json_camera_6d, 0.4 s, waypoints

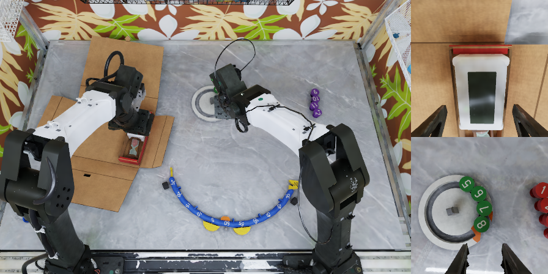R 72 -92 907, -4 -10 99, 100 -6 3, 41. L -207 -28 897, 2 25 97, 98 18 -6, 72. Camera 854, 0 -41 -91
{"right": {"position": [0.072, -0.092, 0.907], "rotation": [-0.057, -0.994, -0.098, 0.998, -0.060, 0.032], "gripper": 0.041}, "left": {"position": [-0.207, -0.028, 0.897], "rotation": [0.194, -0.951, 0.242, 0.981, 0.184, -0.065], "gripper": 0.072}}

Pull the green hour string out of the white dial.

{"right": {"position": [0.073, -0.092, 0.907], "rotation": [-0.057, -0.993, -0.099, 0.998, -0.060, 0.032], "gripper": 0.040}, "left": {"position": [-0.185, -0.042, 0.857], "rotation": [0.277, -0.946, 0.170, 0.952, 0.247, -0.179], "gripper": 0.066}}
